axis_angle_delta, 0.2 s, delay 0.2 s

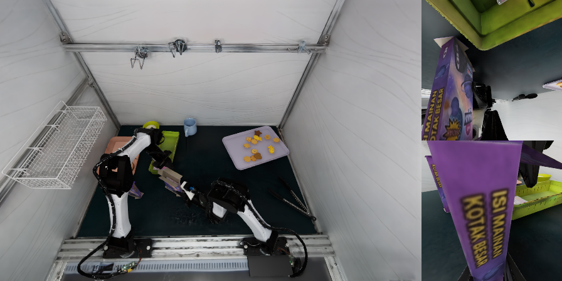R 258 99 46, 52 85 -12, 85 -52 -1, 27. L 346 141 114, -26 -54 -80, 82 -56 11, 0. Camera -125 -41 927, 63 -2 -78, -2 -100 1

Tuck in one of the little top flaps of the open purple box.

right position: 0.5 -0.1 0.0; rotation: 0.00 -0.32 -0.95 1.3; gripper: 2.1
left position: 0.3 -0.5 3.0; rotation: -0.96 -0.27 0.11 2.3
